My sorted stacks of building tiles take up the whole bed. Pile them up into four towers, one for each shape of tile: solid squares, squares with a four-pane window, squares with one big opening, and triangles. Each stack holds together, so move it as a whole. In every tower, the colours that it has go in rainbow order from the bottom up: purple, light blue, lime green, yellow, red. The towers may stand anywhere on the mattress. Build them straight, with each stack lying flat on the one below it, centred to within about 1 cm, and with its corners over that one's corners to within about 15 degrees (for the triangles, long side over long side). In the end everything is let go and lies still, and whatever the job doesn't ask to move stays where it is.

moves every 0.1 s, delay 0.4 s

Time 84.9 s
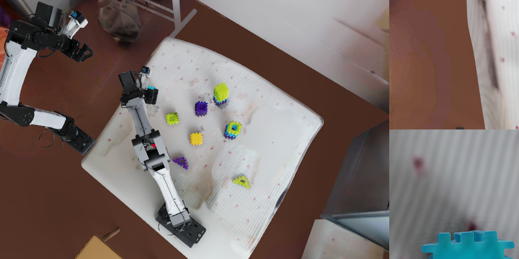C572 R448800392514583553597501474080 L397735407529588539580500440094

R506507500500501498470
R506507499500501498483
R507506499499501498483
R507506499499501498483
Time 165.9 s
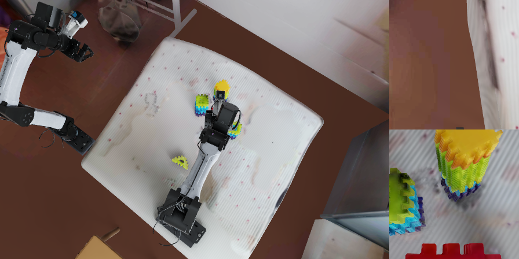C572 R526762357500573569600498501052 L397735407529588539580500440094

R497480523506479505490
R491487518506482505490
R487491516506485505490
R487493518507486505490
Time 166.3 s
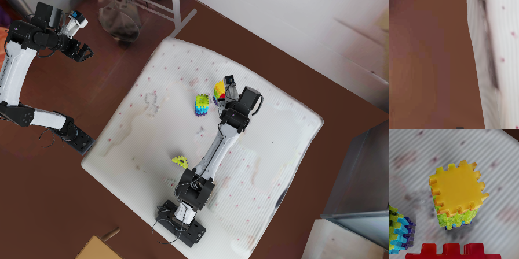C572 R533757368485572567597498524052 L397735407529588539580500440094

R488493518508488505490
R488491517508489505490
R487486515508490504490
R487484515509492504490
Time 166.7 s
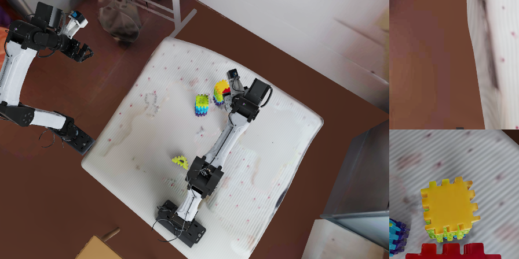C572 R535759373477573564594500534052 L397735407529588539580500440094

R487485513509493504490
R486487512509494504490
R486489514509494504490
R486490514509494504490
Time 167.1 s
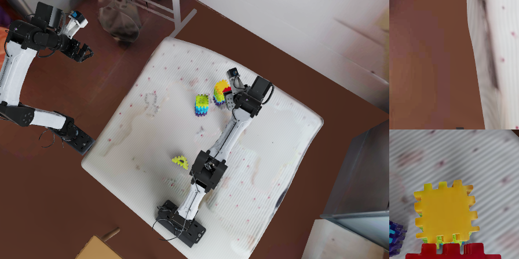C572 R536763375474574562592501538052 L397735407529588539580500440094

R486490513508494505490
R485489511508494505490
R485489511508494505490
R485487511508494505490
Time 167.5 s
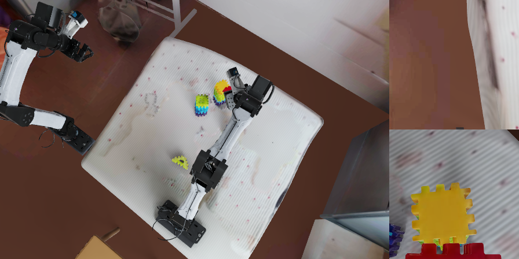C572 R536763376474573563592500539052 L397735407529588539580500440094

R485486511508494505490
R485486511508494505490
R485486510508494505490
R485485510508494505490
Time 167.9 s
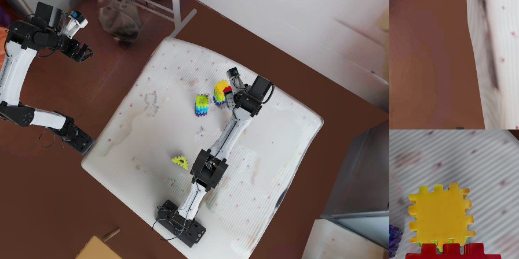C572 R536764376473573563592500539052 L397735407529588539580500440094

R485485510508494504490
R485485510508494504490
R485485510508494504490
R485485510508494505490
R485485510508494505490
R487486510508495504490
R489487509507495503490
R489487508507496503490
R489487508507496504490
R489488508506496504490
R489488507506496504490
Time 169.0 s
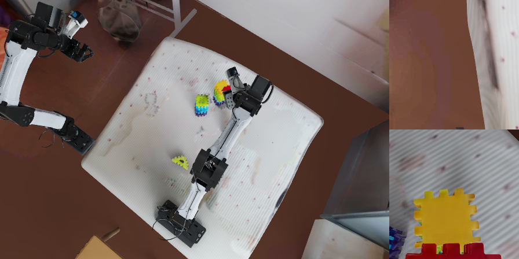C572 R535763377472572563592501540052 L397735407529588539580500440094

R489488507506496504490
R489488507506496504490
R489488507506496504490
R489488507506496504490
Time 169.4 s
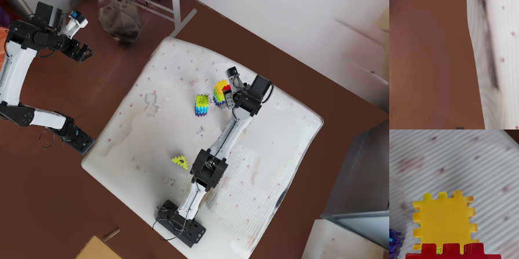C572 R535763377472572563592500540052 L397735407529588539580500440094

R491489506505496503490
R493491505504497502490
R497493503503499501490
R499494502
R500494502
R499495501
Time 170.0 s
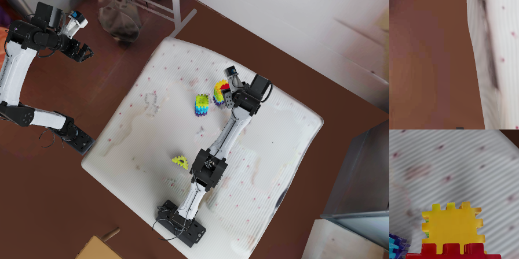C572 R533762378468569565590502543052 L397735407529588539580500440094

R499495501
R499495500
R496499509
R493502516
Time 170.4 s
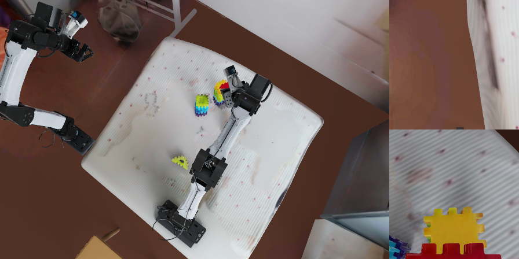C572 R533762378468569565590501543052 L397735407529588539580500440094

R493502516
R495505517
R498505515501501500490
R501504515
R502503514
R502501510
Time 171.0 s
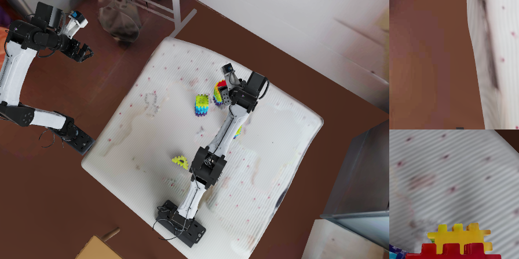C572 R529764382466568565589502545052 L397735407529588539580500440094

R503501507
R504502505
R505505504
R504509503
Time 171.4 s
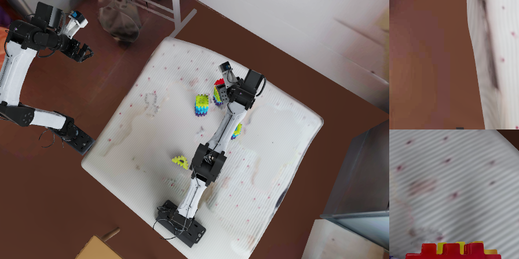C572 R528766385465568564589503545052 L397735407529588539580500440094

R503511502
R503508501
R503505501
R503505500
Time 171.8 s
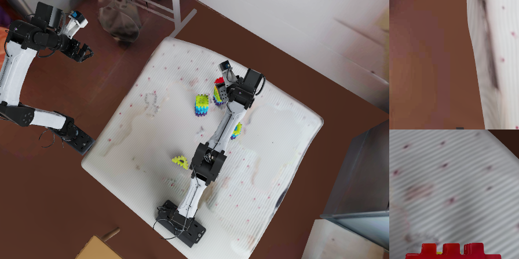C572 R528766387466567566589501545052 L397735407529588539580500440094

R503505500
R503505500
R503504500
R503504500
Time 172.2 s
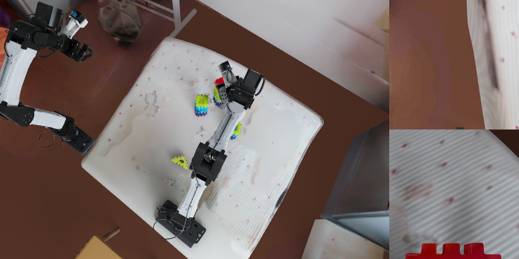C572 R528767387466567566589501545052 L397735407529588539580500440094

R503504500
R503504500
R502504500
R502503500
R501503499
R501503499
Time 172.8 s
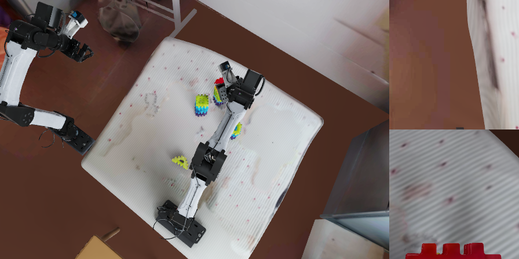C572 R528768387466567566589501545052 L397735407529588539580500440094

R500503500
hold
hold
R501503499
